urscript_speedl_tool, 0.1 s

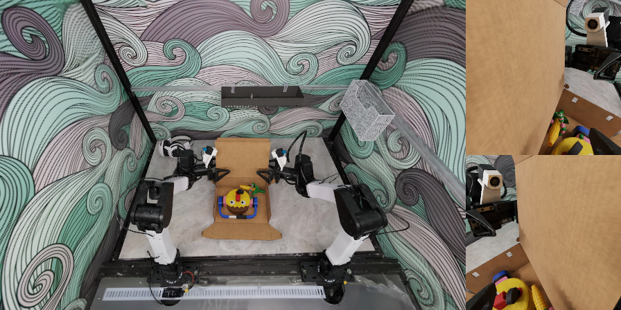R 133 714 526, -90 17 40, 44 32 84, 88. L -46 717 539, 94 17 30, 34 -32 -89, 88. Camera 890, -1 76 65, 100 1 0

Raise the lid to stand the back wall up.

speedl(in_tool([0.005, 0.000, 0.001, 0.00, 0.00, 0.00]), a=5) # right
rq_move(1) # right
speedl(in_tool([0.000, 0.000, 0.000, 0.00, -0.02, -0.02]), a=5) # left
rq_move(0) # left
